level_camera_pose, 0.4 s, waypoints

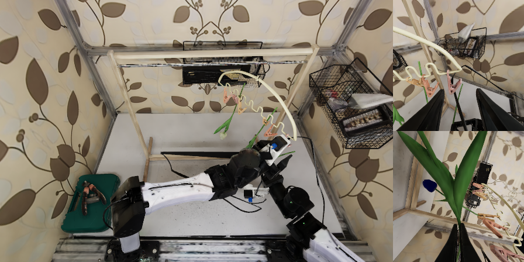R 249 685 383, -31 2 95, -27 -96 -7, 4. L 267 534 358, 83 6 55, 55 10 -83, 59. Camera 892, -1 77 64, 100 1 0
R562671346469502595473404493004 L567633339583506555555510417059

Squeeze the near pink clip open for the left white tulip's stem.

R563663343449489585471409471000 L566634340583503555555509417060
